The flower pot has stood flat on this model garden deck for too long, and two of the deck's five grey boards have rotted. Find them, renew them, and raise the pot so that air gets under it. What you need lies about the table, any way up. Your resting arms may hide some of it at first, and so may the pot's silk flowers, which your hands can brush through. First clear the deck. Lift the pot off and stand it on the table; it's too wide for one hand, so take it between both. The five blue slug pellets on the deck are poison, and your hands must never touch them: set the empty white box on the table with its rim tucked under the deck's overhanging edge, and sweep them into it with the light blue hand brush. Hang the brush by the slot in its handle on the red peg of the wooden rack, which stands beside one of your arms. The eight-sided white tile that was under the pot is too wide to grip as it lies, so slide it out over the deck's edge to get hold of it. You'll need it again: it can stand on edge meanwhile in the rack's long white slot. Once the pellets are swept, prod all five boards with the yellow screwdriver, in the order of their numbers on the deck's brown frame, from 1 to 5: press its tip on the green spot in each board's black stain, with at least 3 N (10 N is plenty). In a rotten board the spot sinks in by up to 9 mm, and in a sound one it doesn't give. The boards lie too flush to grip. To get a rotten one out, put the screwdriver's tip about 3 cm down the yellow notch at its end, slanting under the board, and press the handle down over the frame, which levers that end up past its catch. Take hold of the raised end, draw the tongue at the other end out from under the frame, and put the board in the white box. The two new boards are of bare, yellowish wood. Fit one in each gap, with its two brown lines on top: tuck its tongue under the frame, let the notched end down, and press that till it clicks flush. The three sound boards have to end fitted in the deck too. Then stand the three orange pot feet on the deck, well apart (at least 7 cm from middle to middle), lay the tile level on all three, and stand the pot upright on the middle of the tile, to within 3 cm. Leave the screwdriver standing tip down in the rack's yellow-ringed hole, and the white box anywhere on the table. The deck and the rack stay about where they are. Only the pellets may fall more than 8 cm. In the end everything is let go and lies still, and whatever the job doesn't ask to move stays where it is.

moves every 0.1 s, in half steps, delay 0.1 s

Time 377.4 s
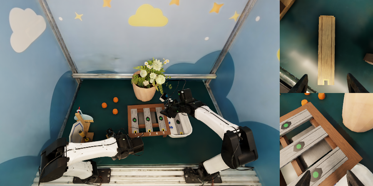C550 R540685366440571537554501584060 L469703310474589538581499558061

L503520496
L503514496
L502508495
L502506495
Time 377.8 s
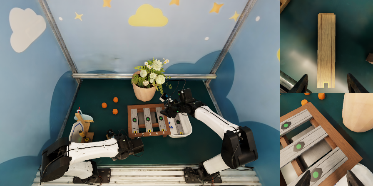C550 R540685366440571537554501584060 L470705310474589538582499557061

L499504494
L499504494
L497504493
L497504495
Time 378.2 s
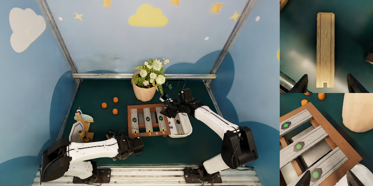C550 R540685366440571537554501584060 L470705310475589538582498557061

L497502495
L498502496
hold
hold
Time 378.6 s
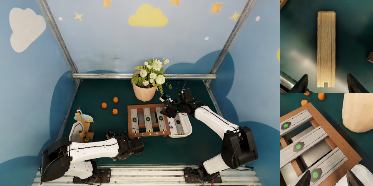C550 R540685366440571537554501584060 L470706310475589537582499557061

hold
L496526502
L494554505
L497566508
L509560514501500493500
L517548518503500488500
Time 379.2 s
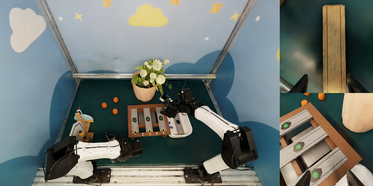C550 R540685366440571538554501584060 L467714309470589536583506556061

L518544520503500488500
L518530516504500489500
L505522506
L502510504
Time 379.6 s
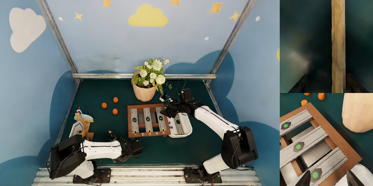C550 R540685366440571538554501584060 L468720311474589537583501555062

L504504505
L504504505501498497460
L504504505501498497460
L502504504501498497460
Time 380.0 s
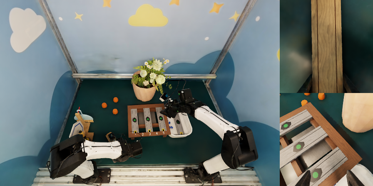C550 R540685366440571538554501584060 L469720311474589537583501555043

L502504504499498498460
L502504504499498498460
L502504504499498498460
L503478501
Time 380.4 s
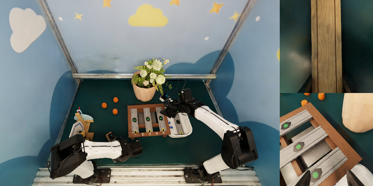C550 R540685366440571537554501584060 L469720311474589537583501556043

L503450501
L503426501
L506404504
L501424502
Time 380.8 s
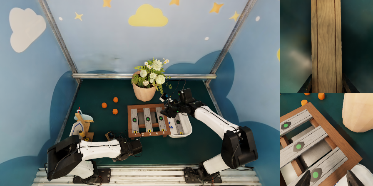C550 R540685366440571537554501584060 L469715311475590536583500556043

L491454500
L486476498501500506490
L491480500
L496482502
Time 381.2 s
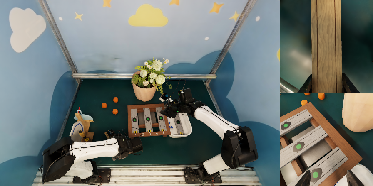C550 R540685366440571537554501584060 L469710311475590536583501556043

L499482503
L503482505
L505486506
L505490506
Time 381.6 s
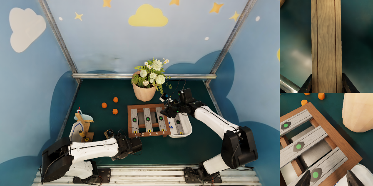C550 R540685366440571537554501584060 L468708310474590535583502556043

L502496504
L500496504
L502498504
L502498504
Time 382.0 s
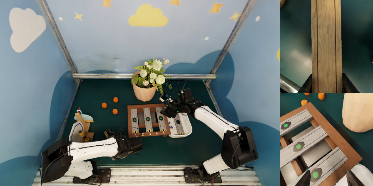C550 R540685366440571537554501584060 L469708311474590536583501556043

hold
hold
hold
hold
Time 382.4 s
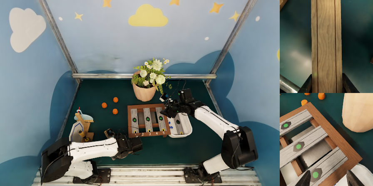C550 R540685366440571537554501584060 L469707311474589537583501556043

L512460512497504499490
L524420524494510501490
L537392536492518502490
L533392538486526509490
L530410537482534517490
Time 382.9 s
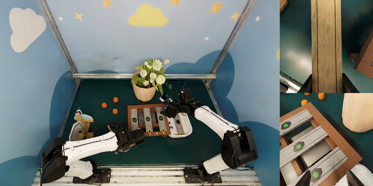C550 R540685366440571537554501584060 L475696316480590539584495554043

L535424541475540523490
L541444540474542521490
L544460541474542519490
L539476532475540516490
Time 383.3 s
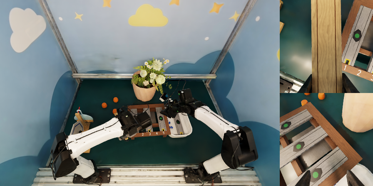C550 R540685366440571537554501584060 L483678327481590538592502540043

L547494535474540515490
L554506541475540512490
L551514538477536508490
L550538536478534506490
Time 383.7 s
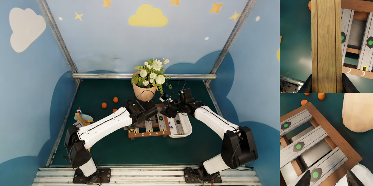C550 R540685366440571537554501584060 L489673334481592535596510526043

L547554529480532505490
L547562529483528501490
L551560525488520497490
L551550520492514493490
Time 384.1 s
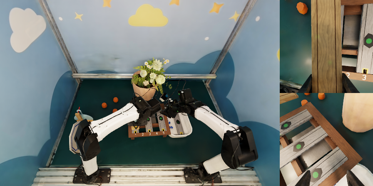C550 R540685366440571537554501584060 L495679340480593530598518510043

L547542516494510492490
L541536512494508492490
L539532508497506493490
L536530507497504493490
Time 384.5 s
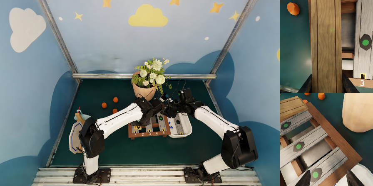C550 R540685366440571537554501584060 L498684342481594529598518506043

L536528507497504493490
L536528507497502493490
L536528505497502493490
L537528503497502493490
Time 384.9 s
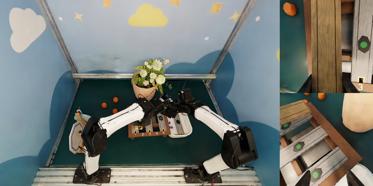C550 R540685366440571537554501584060 L500686343481594529598519506043

L532524503497502493490
L529520502497502493490
L525516502497502493490
L524516500497502493490
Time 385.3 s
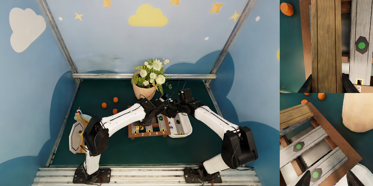C550 R540685366440571537554501584060 L501688343481594529598519505043

L524516500497502493490
L524516500497502493490
L522516499497502493490
L514510498
L508504498
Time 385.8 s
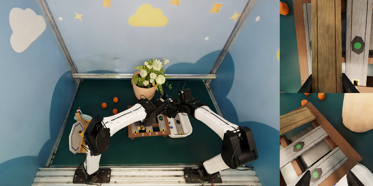C550 R540685366440571537554501584060 L504689343483595528599516505043

hold
hold
hold
L497502499
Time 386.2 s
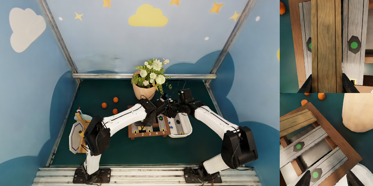C550 R540685366440571537554501584060 L505689343485595528599514505043

L497502499
L497502499
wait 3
L497502499
L499514494
L501528488501500502490
L501532488
L503524496
L504516505505498497490
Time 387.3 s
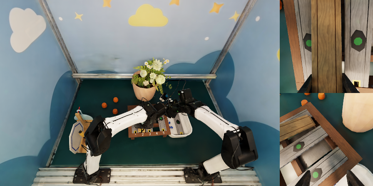C550 R540685366440571537554501584060 L505693341483595527599517503043

L503516505
L504514505
L508508503
L508506503
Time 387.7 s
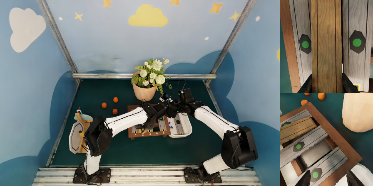C550 R540685366440571537554501584060 L505695342484595528599515503043

L510506502
L509506505500496496490
L509508505501496493490
L508510503500496491490
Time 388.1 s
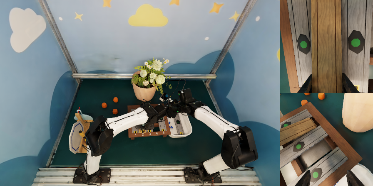C550 R540685366440571537554501584060 L506696342484594529599516503043

L505512502499496489490
L504514500499496487490
L505514497498496486490
L505514496500498485490
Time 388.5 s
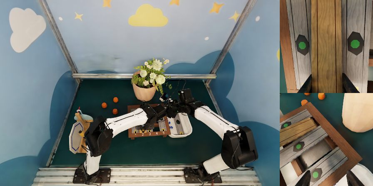C550 R540685366440571537554501584060 L506697342486594530599513504043

L503514496500498485490
L500514496501498484490
L500514496501496484490
L500512496499496487490
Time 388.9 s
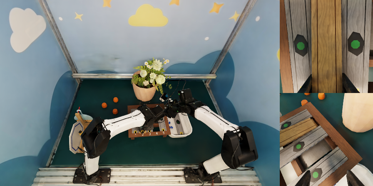C550 R540685366440571537554501584060 L506698342490594534600508505043

L501508497498498490490
L501506497495498494490
L500506496495498494490
L500506496495498494490
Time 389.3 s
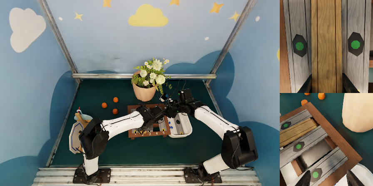C550 R540685366440571537554501584060 L506698342492593535600506505043

L500506496495498494490
L500504496495498494490
L500504496494498496490
L500504496
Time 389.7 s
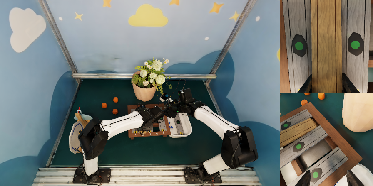C550 R540685366440571537554501584060 L506698342494594535600504506043

L498506496
L498506496
L498506496
L498506496
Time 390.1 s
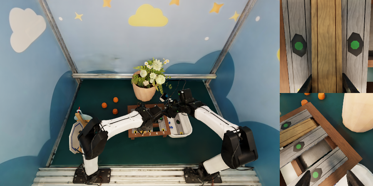C550 R540685366440571537554501584060 L506698342495594534600503506043

L498504496
R530504497496508495500 L498504496498500501516
R560508496491514491500 L498504496498500501516
R584512492487520486500 L501504497498500501515
R571508487488516488500 L497498504504500505500
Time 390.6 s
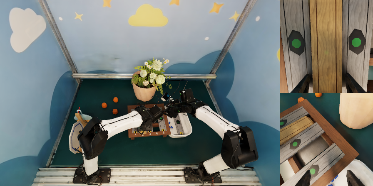C550 R545686367443573538558502582060 L507699341496595530600502506056

R569504481490514487500 L498478501506500504500
R575502481490514487500 L499460498506500504500
R586502480487516486500 L500440496506500504500
R571500482490514489500 L500440500508500503500
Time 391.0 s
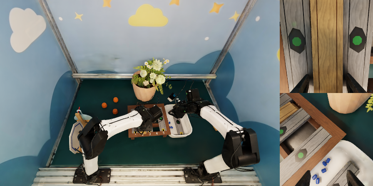C550 R557689366452579539566503575060 L506699340496596528600502506057

R569498481490514487500 L504440485518498500466
R571494482490514487500 L504446465524498500466
R582494482487516486500 L502442448530498499482
R569488488492514488500 L495442465530494499500
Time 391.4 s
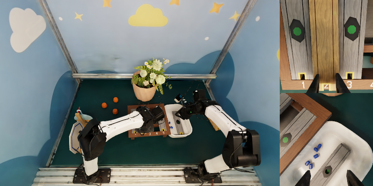C550 R570692364460584537573505568060 L508695335496596528600503504025

R568486490492512488500 L491446476532490498490
R572490489492512488500 L490454478535490499490
R582492491490516487500 L486460471535490499494
R566496491490512489500 L491458480532492498500
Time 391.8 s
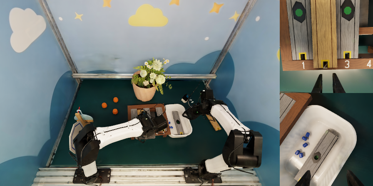C550 R582692363469588536580504560060 L509693326496594533600502505015

R566500489488512488500 L492468502530490497500
R572504489485514487500 L490484520527490496500
R583504488484516485500 L489498527523492498500
R568500490488514488500 L496492529522494496500
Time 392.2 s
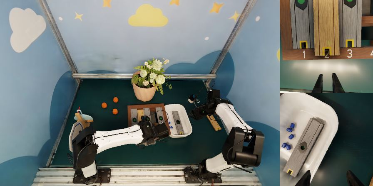C550 R594693362477591534585502552060 L508695321494593537600504506014

R567500488486512489500 L503476530523496493500
R572500489486514489500 L505470531523496493500
R583502490483516488500 L502468528524496495500
R567502488486514489500 L499468527522496496500
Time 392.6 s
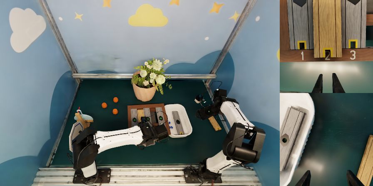C550 R604695362484594530589501545060 L508696321495593537600503506014

R567502487486512489500 L497468526522496496500
R570502485483514488500 L497468526521496497500
R582502486482516486500 L498470523519496498500
R569500488486514489500 L498474519516498497500
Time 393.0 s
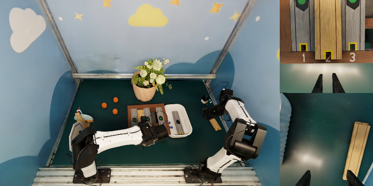C550 R618697361494597525594497535060 L507695322495591540600502507014

R564502486486512489500 L500482513513498499500
R558504486487512491500 L502488508508498498500
R557504489487510491500 L500496504
R550504488488510493500
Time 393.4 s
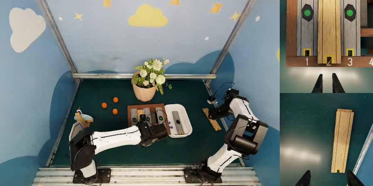C550 R629698360501598520596493527060 L507693325495589546600501509014

R539500489489508494500
R524504491491504495500
R514508493495502498500
R510512493
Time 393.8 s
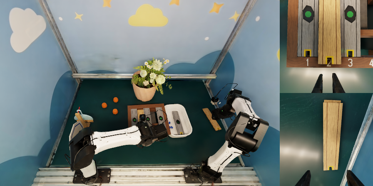C550 R635700360505599516597491523060 L507692325495589546600501509014

R509514496
R508518494
R506522493494500501500
R505524491494500501500
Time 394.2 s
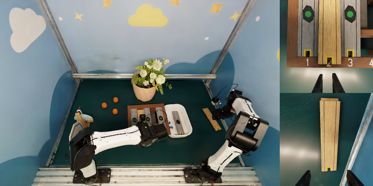C550 R636702360505599516597491522060 L507692325495589546600501509014

R503518492494500501500
R500512491
R501506493
R498506492
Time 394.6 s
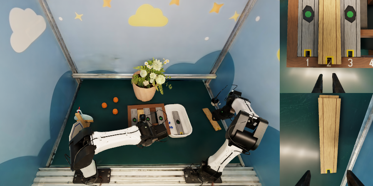C550 R637704360506599515597491522060 L507692325495589546600501509014

R498506492
R498506492
R498506492
R499504494
R500502496
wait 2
